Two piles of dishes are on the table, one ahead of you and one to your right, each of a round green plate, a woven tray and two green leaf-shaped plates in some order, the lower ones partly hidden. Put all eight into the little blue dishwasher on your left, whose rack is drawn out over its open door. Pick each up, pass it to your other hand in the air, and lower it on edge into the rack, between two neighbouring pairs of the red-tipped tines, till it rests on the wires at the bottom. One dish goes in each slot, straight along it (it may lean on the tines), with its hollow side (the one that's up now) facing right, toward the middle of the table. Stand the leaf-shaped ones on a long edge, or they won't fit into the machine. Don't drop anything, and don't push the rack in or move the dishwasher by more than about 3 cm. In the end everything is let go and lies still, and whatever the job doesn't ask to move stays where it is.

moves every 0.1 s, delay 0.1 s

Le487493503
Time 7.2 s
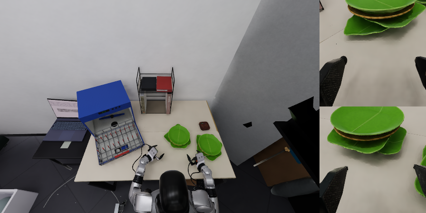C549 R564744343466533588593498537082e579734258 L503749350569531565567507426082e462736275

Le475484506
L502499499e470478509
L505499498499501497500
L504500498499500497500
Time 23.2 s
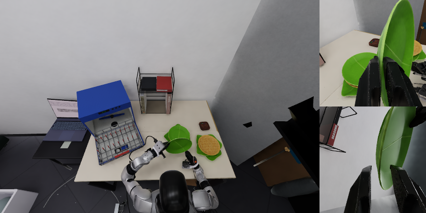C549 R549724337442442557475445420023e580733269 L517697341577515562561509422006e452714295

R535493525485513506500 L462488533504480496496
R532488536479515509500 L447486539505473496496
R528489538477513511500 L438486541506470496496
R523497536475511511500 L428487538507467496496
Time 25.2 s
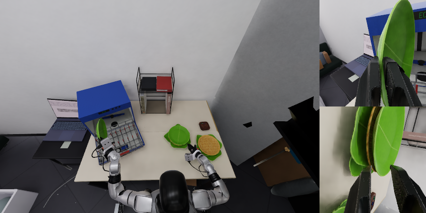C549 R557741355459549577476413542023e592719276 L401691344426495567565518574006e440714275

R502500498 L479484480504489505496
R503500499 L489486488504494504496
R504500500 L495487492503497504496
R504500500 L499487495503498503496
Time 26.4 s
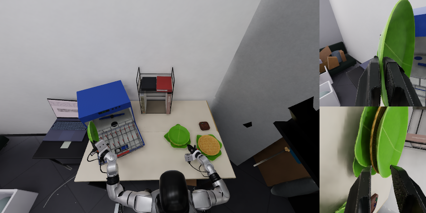C549 R557741354459551576474414544023e592718276 L394689338418492557555519581006e440713274

L501490498502500503496
L501490498502500503496
L501489498503499503496
L501489497503499503496
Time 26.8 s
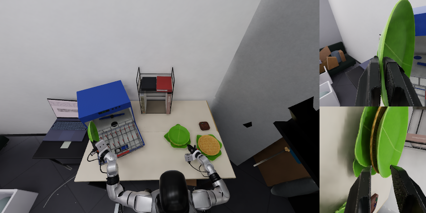C549 R557741354459551576474414544023e592718276 L394689338419492558556519581006e440713274

L500489497503499503496
L501490498502500503496
L501489498502500503496
L501490498502500503496
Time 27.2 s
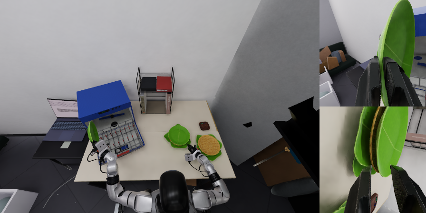C549 R557741354459551576474414544023e592718276 L394689338419492558556519581005e440713274

L501489498503499503496
L500489497503499503496
R496503505499501501500 L500497498502498503496
R491506509499502503500 L499506499501497504496
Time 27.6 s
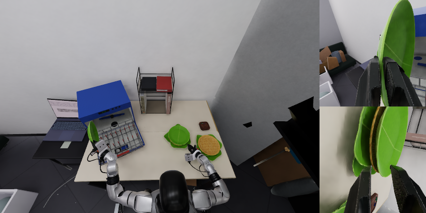C549 R557741355459551576475414544023e592719276 L394689338419492557555519581005e440714274

R487510513498502503500 L499513499501496505496
R487514514498502502500 L499516499500495505496
R491512512 L501515499500496505496
R495511508 L502515499500497504496
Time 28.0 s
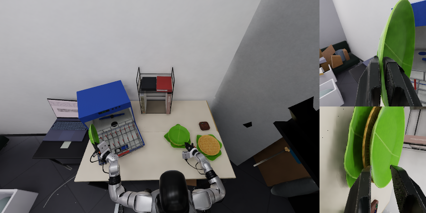C549 R552743359458549576479413545023e588721281 L393697338416492554552522583005e441717273

R497508506 L503517500499498502496
R496506505 L503517502498499500496
R495505505 L502516502497499498496
R495504506 L500517502497499498496
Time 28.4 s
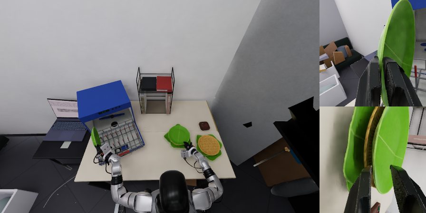C549 R551745362459550576479414546023e586722283 L394706338415496553550524583005e443721272

R495504506 L499519501496499497496
R496504506 L498520501496500497496
R496503503 L499515501498500498496
R497502501 L500512502499501498496
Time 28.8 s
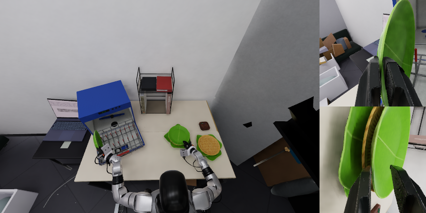C549 R550746364459550576480414546023e585723285 L393715338414505552551526582005e444722273

R497501500 L501503502500501500523
R497501500 L501503501499501500523
R497501500 L502501501499501501516
R497501500 L502497501
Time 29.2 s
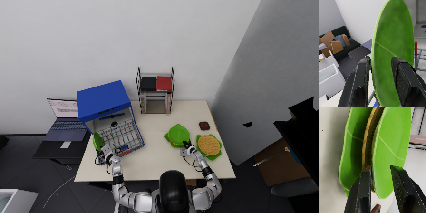C549 R550746364459551576480414546023e585723285 L393718338415507552552526582026e445723272

R498500500 L502496501
R498500500 L502496501
R498500500 L502496501
R498500500 L502496501
R498500500 L502496501
R498500500 L502495501
L501497500
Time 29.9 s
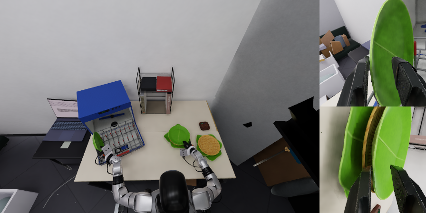C549 R550746364459551576479414546023e585723285 L393718339415506552552526581027e445723272

hold
hold
hold
hold
R499500500500500501476 L504497498501499499500
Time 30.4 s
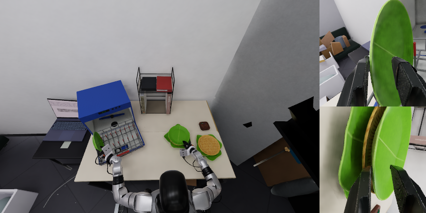C549 R550746364459551576479414546023e585723285 L393717339415506552552527581027e445723272

R499500500500500501476 L509496495
R499500500500500500489 L516494490
R500501501500500500494 L521493487501500497500
R500500501500500500494 L535490488502504495500
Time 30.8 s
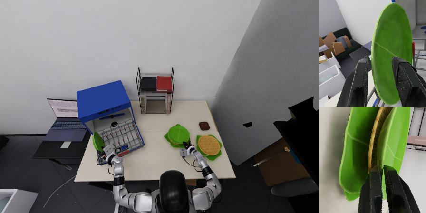C549 R549746364459550576479414546006e585723285 L397716336414505551551527582027e445724271

R500501501500500500494 L545488490503508494500
R501492501501500501494 L554489504505516491500
R501484501503500502494 L558491517507522487500
R501467501506500503494 L559493525508525485500
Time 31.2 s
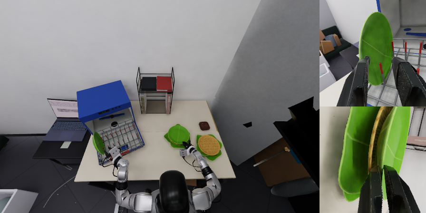C549 R549746364459550576479414546006e585723286 L412712336422509561562518577027e448727270

R501454502508501505494 L560493526509526485500
R492451510515500509494 L561490524508527486500
R482453519522498512494 L563488522508528486500
R470460524527496515494 L566485517507530487500
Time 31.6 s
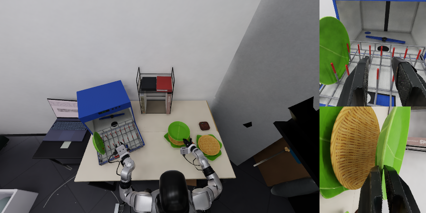C549 R547732366455537581486407535006e585722286 L432707345445511583583497556027e451729275

R466469524527495514494 L567484512508530487500
R457478517526492513494 L568481506508530489500
R452480511526490513494 L568480502508530490500
R446482500525487513494 L563480497507528492500
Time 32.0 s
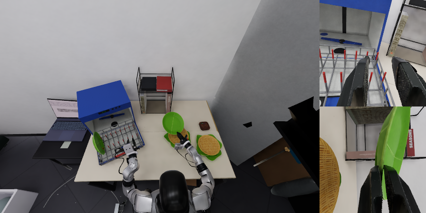C549 R533721374445500583504400503006e576725292 L454700349476505597595480524027e454730280

R444483493524485512494 L559482494505526493500
R447485485521485511494 L549485492504522495500
R451487482518485510494 L542488492503519495500
R460490481514487509494 L531493493502515496500
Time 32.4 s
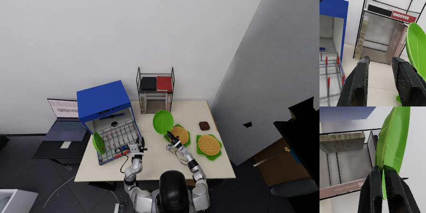C549 R513714371434468569522405478006e566726298 L471693348503498600596473497027e456729284

R466491482511488507494 L525495494502512497500
R476493485508491505494 L517498497500508498500
R481494487506493504494 L511500499499505499500
R489496492504496503494 L507501500499503499500
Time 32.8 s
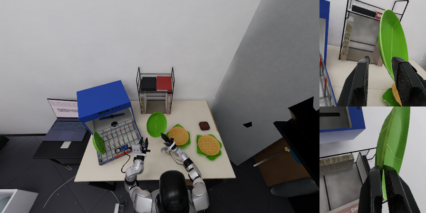C549 R503711365430455555534411470006e560726301 L477691346513494599595471486027e457729285

R494497495502497502494 L505502500
R497497498 L505502500
R497497498 L505503501
R497497499 L505503501
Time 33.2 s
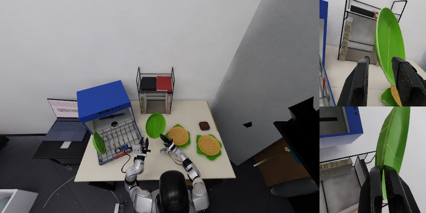C549 R501711363429453553536412469006e558726301 L478691346513494599595471486027e457729285

R497497498 L505503501498503499500
R497497498 L504503501
R497497498 L504503501
R497497498 L504502501
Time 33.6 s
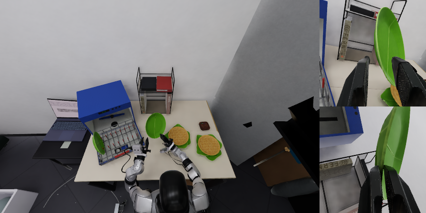C549 R501711364429453553536412469006e558726301 L478691346514494599595471485027e457729285

R497497498 L504502501
R497497498 L504503501
R497497498 L504502501
R498497499 L504502501
R498497499 L504502501
R498497499 L504502501
R498497499 L504502501
R498497499 L504502501
R499498499 L504502501
R499498499 L503502500
R499498499 L503501500
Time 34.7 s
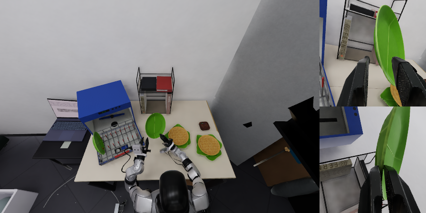C549 R501711363429453552536412469006e558726301 L478691346514495599594470485027e457729285

R499498499 L503501500
R499498499 L503502500
R499498499 L502501500
R499498499 L502501500
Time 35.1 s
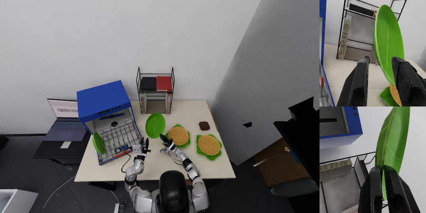C549 R501711363429452552536412469006e558726301 L478691346514495599594470485027e457729285

L503502500
L502502501
L502502501
L502502500
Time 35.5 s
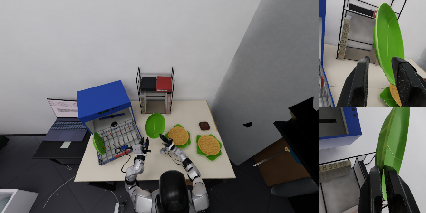C549 R501710363429452552537412469006e558726301 L478691346515495599594471484027e456728285

L502502500
L502502500
L502502501
L502501501
L502501501
L501499507
L500497513498500499500
L500494521496499498500
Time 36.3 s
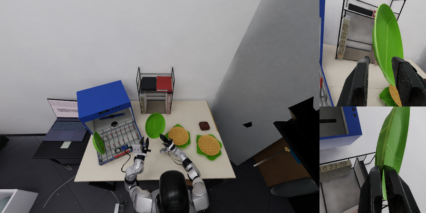C549 R501710363429452552537412469006e558726301 L478690347515495599594470484027e457728286

L499493526494499498500
L500497529495499499500
L502502529496499499500
L503503524
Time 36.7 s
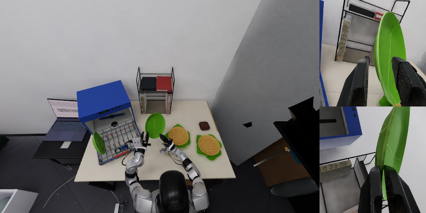C549 R501710363429452552537412469006e558726301 L478687356514498599594468486027e457723292

L504502518
L504502510499501501474
L504501505500501501474
L503500502500501500487
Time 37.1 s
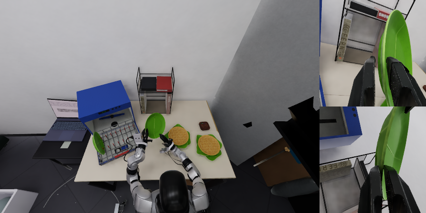C549 R501711363429452552537412469006e558726301 L478688361513500599594467487010e458722295

L502499501500500500495
L502500501500500500495
L502500502500500500495
R500500500500500500518 L502499502
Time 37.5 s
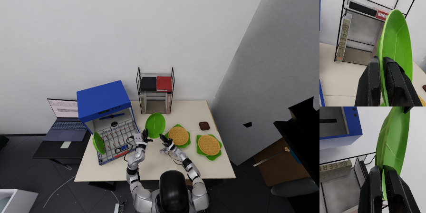C549 R501711363429452552536412469006e558726301 L478688361513500599594468487006e458722295

R500500500500500500518 L501500501
R505505496500500500513 L502500501
R512512492 L502498500
R524520488498502499500 L495500502500498500495
